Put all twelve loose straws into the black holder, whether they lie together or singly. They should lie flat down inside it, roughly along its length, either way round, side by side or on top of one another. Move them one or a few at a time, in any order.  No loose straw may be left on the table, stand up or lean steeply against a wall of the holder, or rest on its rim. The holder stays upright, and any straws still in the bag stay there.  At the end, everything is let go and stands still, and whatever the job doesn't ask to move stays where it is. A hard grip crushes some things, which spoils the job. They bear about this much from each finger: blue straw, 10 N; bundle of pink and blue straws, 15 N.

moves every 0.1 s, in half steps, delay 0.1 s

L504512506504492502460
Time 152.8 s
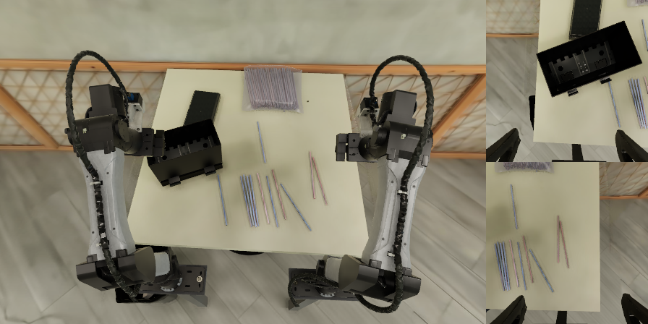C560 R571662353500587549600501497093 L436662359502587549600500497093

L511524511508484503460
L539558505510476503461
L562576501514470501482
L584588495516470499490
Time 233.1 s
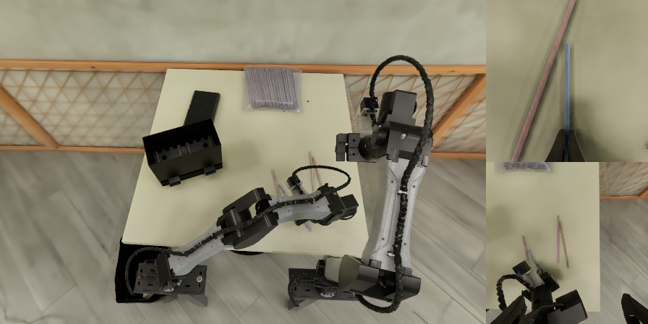C560 R571662353501587549600501497093 L539737346471583548588503548006

L408314532502570496500
L418308551503596494500
L435318562506612496500
L435346558504624504500
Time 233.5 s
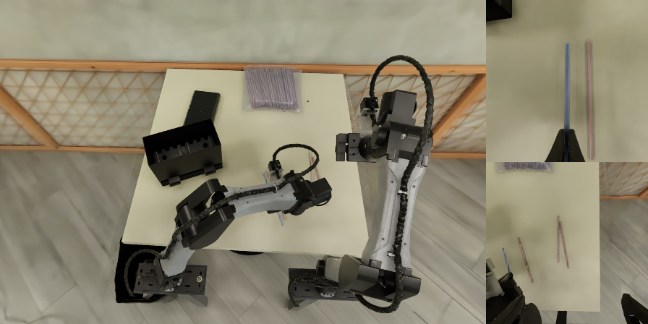C560 R571662353501587549600501497093 L519717349481585550597509521006

L430366548503632514500
L419376545507626513500
L412378546511618507500
L404384548516612503500
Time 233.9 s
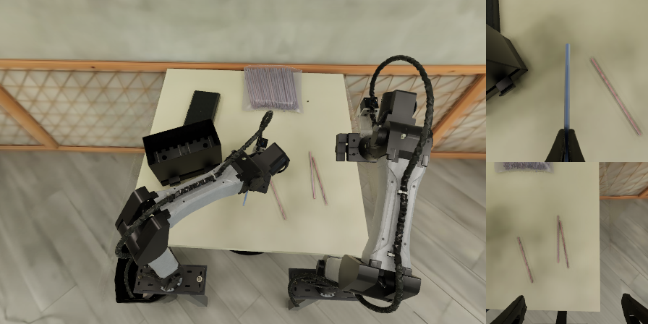C560 R571662353501587549600501497093 L502701358502587548594515470006

L400390551520610498500
L400406553524608498500
L398416553528608498500
L399428561534608497500
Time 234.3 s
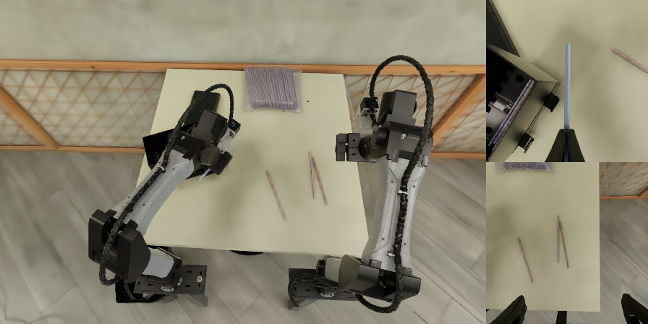C560 R571662353501587549600501497093 L479692368519588542575514436006

L398438571538606497500
L406464570536594497500
L415480565532582497500
L444474551528558498500
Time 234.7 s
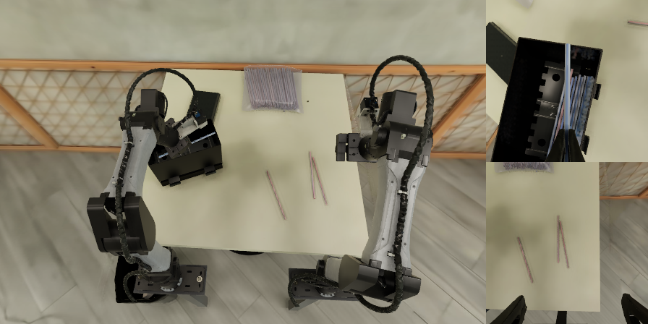C560 R571662353501587549600501497093 L455692381535587536548516414006

L465462541526538496500
L494448523526524496500
L509442511524518496500
L517444507522512496500
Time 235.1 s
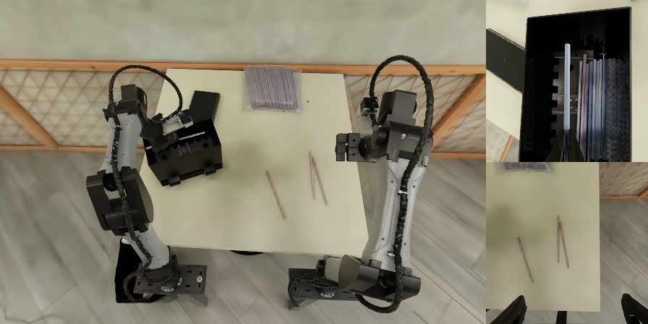C560 R571662353501587549600501497093 L447696387541585531534517408006

L513444507522508496500
L513446509520506496500
L513446509520506496500
L511448507520506496500
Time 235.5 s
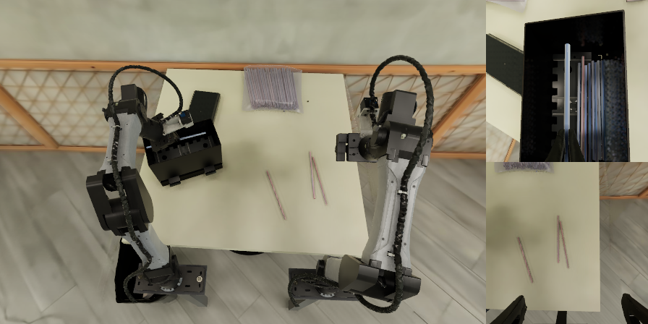C560 R571662353501587549600501497093 L447695387543585532532518407006

L508458503516504497500
L506468501512502499500
L502482504508500499500
L498496504
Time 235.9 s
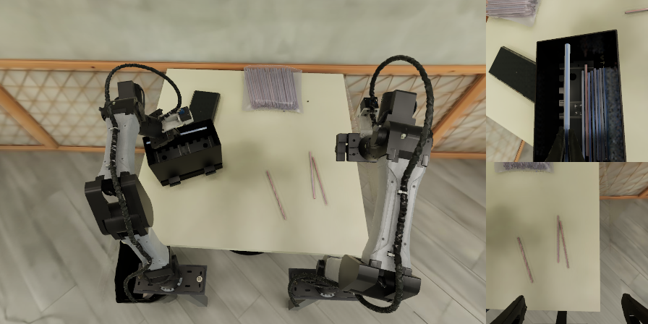C560 R571662353501587549600501497093 L448689387545581536531524408006

L498504504
L498506502
L498506500
L498506498
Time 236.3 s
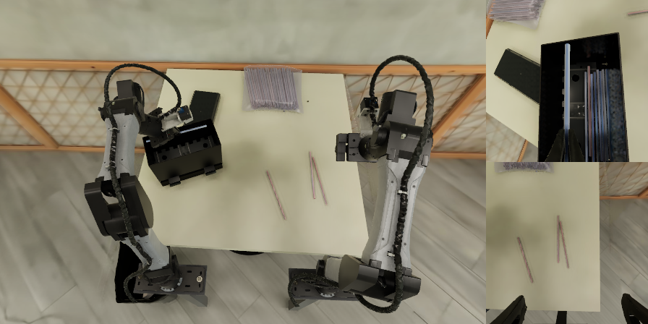C560 R571662353501587549600501497093 L448688388545581538530526408006

L498506498
L498506498
L498506498
L498506498
L498506498
L498506498
L500506498
L500506498
L498506498
L498504498
hold
L500524500492500499500
L502544502488500497500
L502578502477500492500
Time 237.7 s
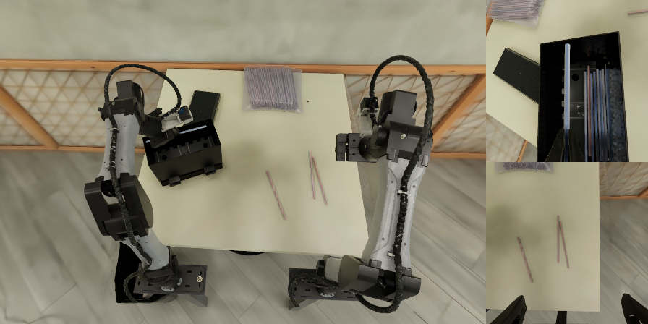C560 R571662353501587549600501497093 L448689388545581537531525408006

L502606504469500491500
L502606504469500489500
L502592502473500488500
L504566500481500490500
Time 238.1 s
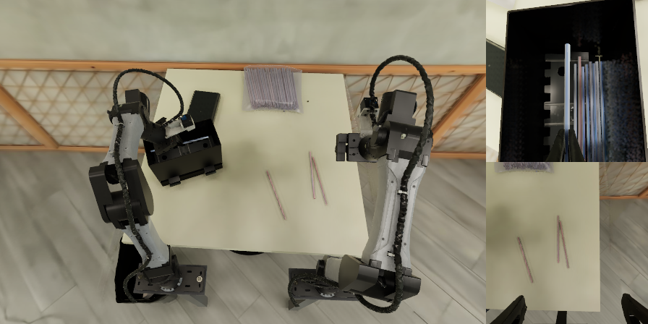C560 R571662353501587549600501497093 L448704387548584524531510406006

L506550499485502491500
L508540497487502493500
L508540495487502493500
L506528496491502493513
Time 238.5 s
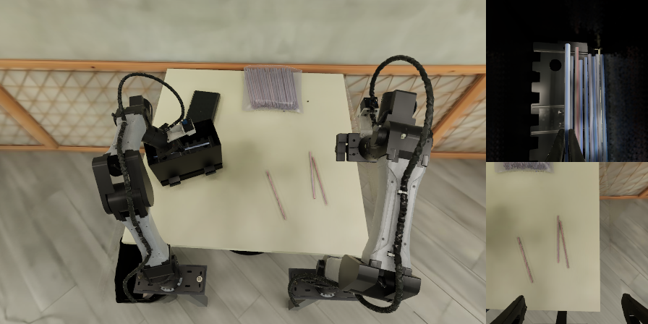C560 R571662353501587549600501497093 L448712388550585518532502405006

L506518496494502495513
L506510498496502494507
L506508498
L506508498
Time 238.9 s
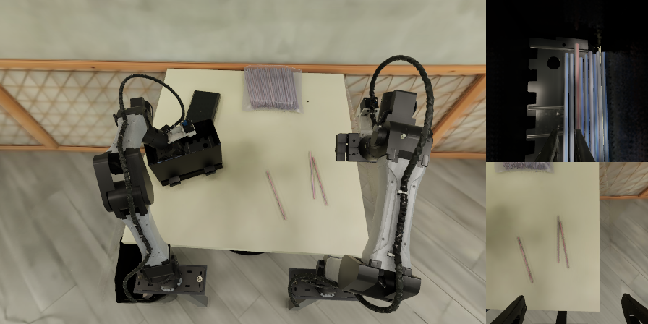C560 R571662353501587549600501497093 L448714387550585517532500405018

L506508498
L506506498
L504502498
hold
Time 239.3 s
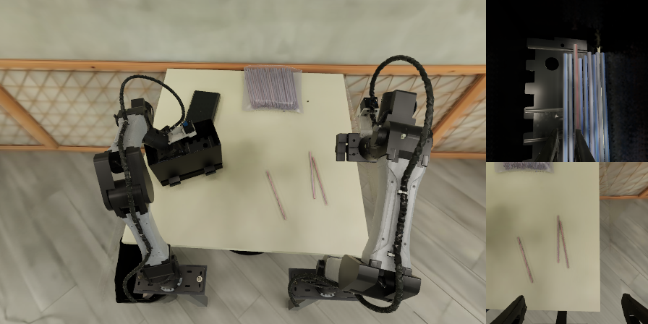C560 R571662353501587549600501497093 L448715387552584516531499405018

hold
hold
hold
L498484502504498502500
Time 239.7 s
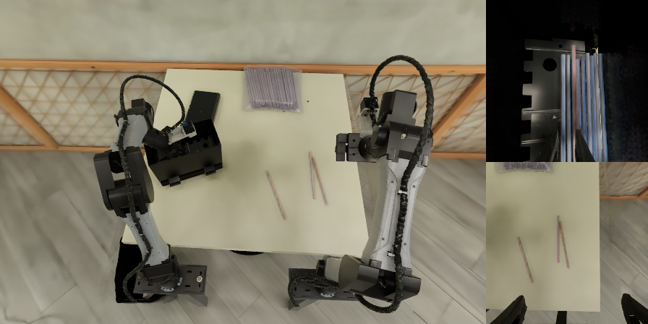C560 R571662353501587549600501497093 L449715387552584515531498405018

L498468504508498505500
L496446504515498507500
L497424506523498508500
L495382508533496513500
L493350511542494519500
L499336506542476521519
